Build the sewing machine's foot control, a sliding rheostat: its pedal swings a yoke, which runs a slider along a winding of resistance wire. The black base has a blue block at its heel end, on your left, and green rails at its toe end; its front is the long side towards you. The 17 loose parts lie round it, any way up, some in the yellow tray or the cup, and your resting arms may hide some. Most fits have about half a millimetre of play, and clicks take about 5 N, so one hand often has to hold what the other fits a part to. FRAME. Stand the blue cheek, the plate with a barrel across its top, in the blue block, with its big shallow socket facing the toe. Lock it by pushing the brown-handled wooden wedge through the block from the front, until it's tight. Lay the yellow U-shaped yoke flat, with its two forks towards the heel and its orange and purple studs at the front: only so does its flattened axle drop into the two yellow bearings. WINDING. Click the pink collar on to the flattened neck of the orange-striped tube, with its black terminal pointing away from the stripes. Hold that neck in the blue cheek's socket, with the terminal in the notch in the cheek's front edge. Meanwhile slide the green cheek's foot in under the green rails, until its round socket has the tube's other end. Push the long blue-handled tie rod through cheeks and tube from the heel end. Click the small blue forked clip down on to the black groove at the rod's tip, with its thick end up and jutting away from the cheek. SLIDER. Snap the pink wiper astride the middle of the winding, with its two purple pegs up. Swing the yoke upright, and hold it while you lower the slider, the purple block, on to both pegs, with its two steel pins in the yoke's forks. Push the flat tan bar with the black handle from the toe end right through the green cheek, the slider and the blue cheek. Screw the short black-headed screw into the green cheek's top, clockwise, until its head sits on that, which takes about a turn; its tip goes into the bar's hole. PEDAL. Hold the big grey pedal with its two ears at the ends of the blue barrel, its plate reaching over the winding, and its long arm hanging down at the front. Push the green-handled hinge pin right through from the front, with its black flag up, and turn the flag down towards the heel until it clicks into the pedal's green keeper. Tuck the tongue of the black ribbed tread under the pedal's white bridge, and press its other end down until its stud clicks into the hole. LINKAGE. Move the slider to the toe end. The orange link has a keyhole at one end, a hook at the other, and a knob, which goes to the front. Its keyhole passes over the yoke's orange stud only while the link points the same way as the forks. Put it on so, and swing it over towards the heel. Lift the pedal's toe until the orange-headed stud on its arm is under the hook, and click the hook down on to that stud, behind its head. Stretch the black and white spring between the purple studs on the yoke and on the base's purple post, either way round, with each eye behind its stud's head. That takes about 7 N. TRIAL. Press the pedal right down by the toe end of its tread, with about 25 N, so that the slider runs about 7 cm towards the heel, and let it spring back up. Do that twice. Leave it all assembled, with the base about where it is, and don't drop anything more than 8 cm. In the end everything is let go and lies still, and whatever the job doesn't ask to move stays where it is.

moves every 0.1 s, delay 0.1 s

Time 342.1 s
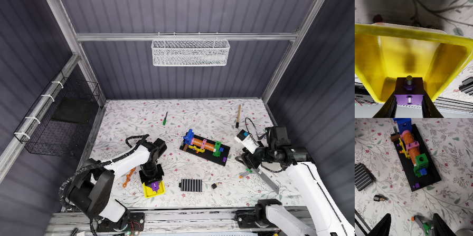C551 R571673333458581541571501571060 L474706311509596474593501537033

L527481523501482501490
L528494523500480501490
L531499526500478501490
L536498531501477499490
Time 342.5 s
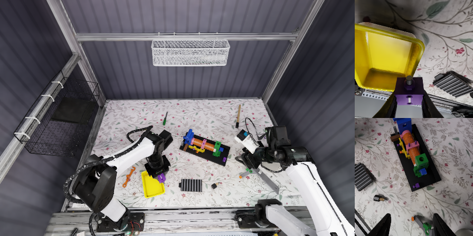C551 R571673333458581541571501571060 L482701317512597477586501551033

L534496531502480498490
L536498531502480498490
L537499530502479498490
L535499527502481498490
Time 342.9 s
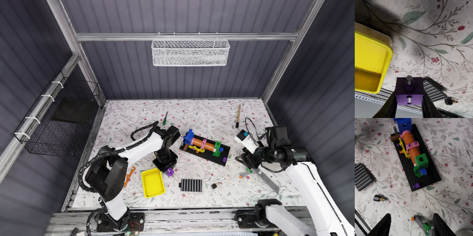C551 R571673333458581541571501571060 L493702326515597481574502568033

L536501528502481498490
L537502529501480497490
L536502527501481497490
L536505526502483497490
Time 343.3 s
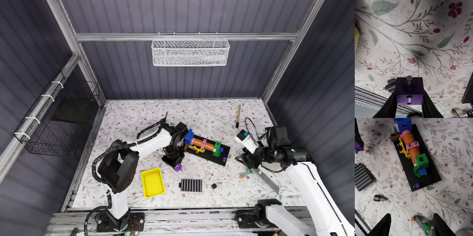C551 R571673333458581541571501571060 L501704333518597484563501578033

L533506524502485497490
L532506523502487496490
L526504521502490496490
L518506515502493497490
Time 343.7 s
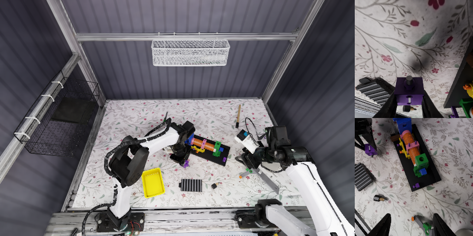C551 R571673333458581541571501571060 L510708338521597486552501585033

L512507510502497497490
L509509507502499498490
L507510505
L504512502
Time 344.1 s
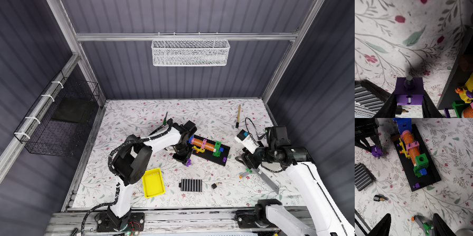C551 R571673333458581541571501571060 L513710341524597489549498587034

L503511501
L501510500499500500490
L501509500
L500509498499500501490
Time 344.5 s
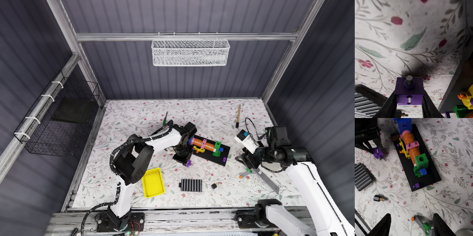C551 R571673333458581541571501571060 L513712341524597489549498587034

L500507499
L501505500
L501504501
L501503501
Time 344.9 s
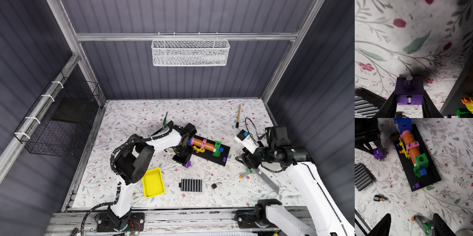C551 R571673333458581541571501571060 L513714340523597488549499587034

L501503500
L501503500
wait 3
L501501501500500500529
L501501501500500500529
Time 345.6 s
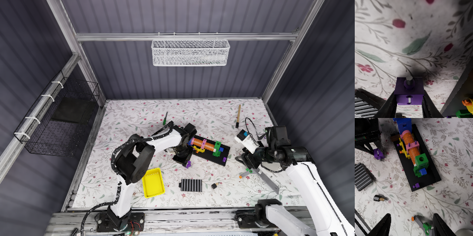C551 R571673333458581541571501571060 L513714340523597488549499587035

L501500500500500500525
hold
L500497501
L500497501
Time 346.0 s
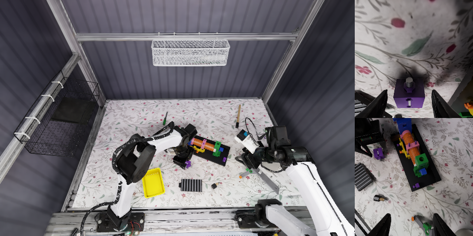C551 R571673333458581541571501571060 L513715340522597488549500587061

L500497501
L494484501500501500500
L489470501499502501500
L488460504504508499500
L490454506510514496500
L491460503515519494500
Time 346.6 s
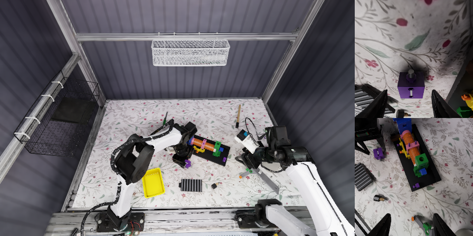C551 R571673333458581541571501571060 L512710340522597487552500585061

L493470500517522495500
L491481495518524497500
L490487496519524498500
L492487496521525497500
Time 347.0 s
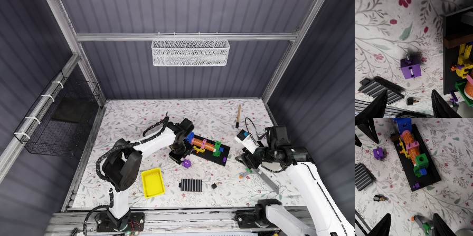C551 R571673333458581541571501571060 L509701339526596495566486574061

L494484498522525497500
L496483500523525497500
L496483501523525497500
L496484501523525498500
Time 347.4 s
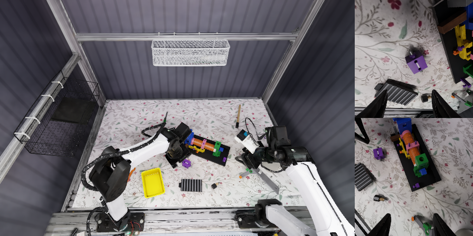C551 R571673333458581541571501571060 L507698335529596505580473554061

L495484500523524499500
L496483500524524499500
L496483500524524499500
L496483501525524499500
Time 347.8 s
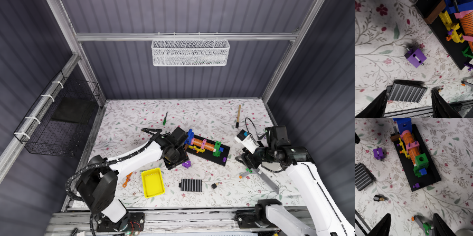C551 R571673333458581541571501571060 L504695332532594514589465529061

L496483502525523500500
L496483501526523500500
L497482501526522501500
R488507506500501498500 L497482502525520501500
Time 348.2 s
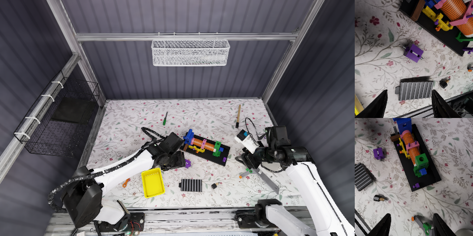C551 R571673333458581541571501571060 L502692330537590523592462502061

R476513511499501496500 L498482503524518501500
R471517516499503494500 L499485505521516500500
R472519518499504494500 L499486504520515501500
R472520517499504494500 L499485504520514501500
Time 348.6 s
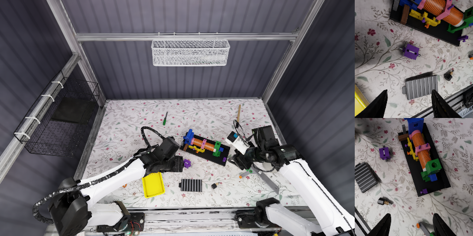C551 R562677334458583536566500575060 L500689328541586531591464480061

R469520514499502494500 L499484503521514501500
R480513513500503496500 L500486505517510500500
R479513513500502496500 L500486505517510500500
R475514512500501496500 L500486504518510500500
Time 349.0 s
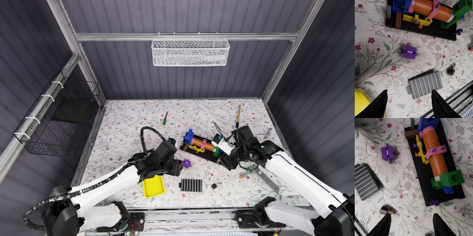C551 R552684335463587531563500577060 L499687326543582537588469465061

R467517511498498495500 L498485502519512500500
R463517512498497495500 L498482502521512501500
R462513516499498495500 L499481503522512501500
R462511516500498496500 L499483502521512501500
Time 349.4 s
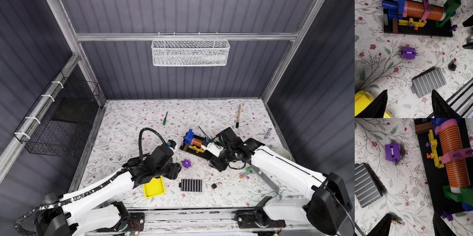C551 R542692335468592523559501581060 L498685324546578542584475452061

R461513515500498495500 L498484502522512501500
R463515513499498495500 L498483503522511502500
R465515512499498495500 L499482503521511501500
R476509511500500497500 L501484505517507500500
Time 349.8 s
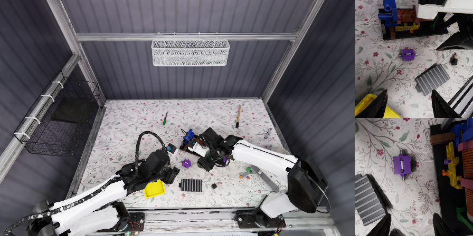C551 R530699336473595516554501584060 L496683322550573547578486440061

R480507511500500498500 L501486505515505500500
R482505510501500498500 L502487504513505499500
R481506510500499497500 L501487503512504499500
R483507508 L501487504511503498500
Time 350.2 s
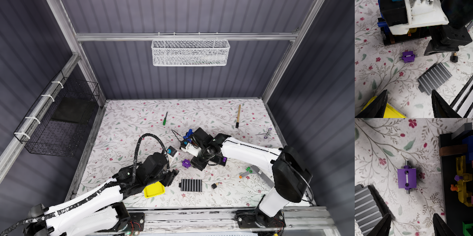C551 R523702338475596514551501586060 L495682321551570550575493434061

R487506507500500498500 L502488504511503498500
R490505506500500498500 L502489504510502498500
R491504506 L502489504509502497500
R490504506500500497500 L502488505509502497500
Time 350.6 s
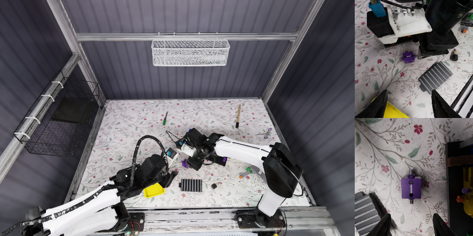C551 R519704338476596513550501587060 L495681320552568552573496431061

R491505506 L502488505509502497500
R492505505 L502489505508501497500
R496504504 L503489505508501497500
R498502504 L503489506507501497500
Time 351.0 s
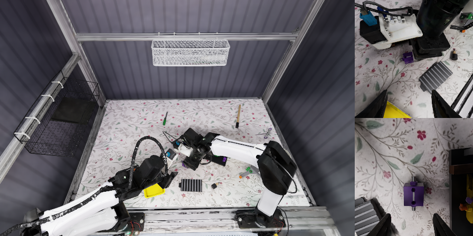C551 R516705339477596512549501587060 L495681320553567552572498430061

R499501505 L503490506507500497500
R499501505 L503490506507500497500
R500502504 L503490506506500497500
R500502504 L503490506505500497500
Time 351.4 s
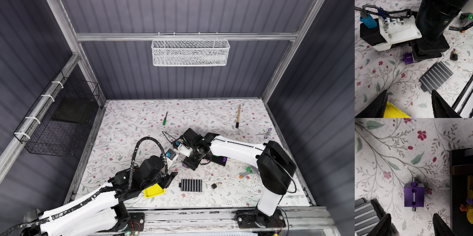C551 R516705339477597512549501587060 L495680320553566553571499430061

R500501504 L503492504504500497500
R500501503 L502495503502500498500
L500498502
hold
